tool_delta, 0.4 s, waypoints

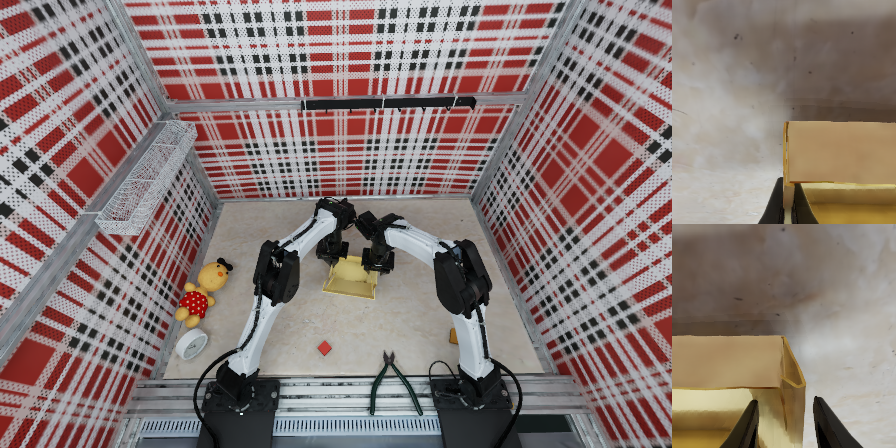R 116 818 471, -3 100 1, 99 3 -16, 39. L -28 816 502, -2 99 -11, 99 1 -16, 6. Camera 884, -2 77 64, 100 2 0

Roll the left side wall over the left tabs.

R499500499500499500461 L499502500499500500494
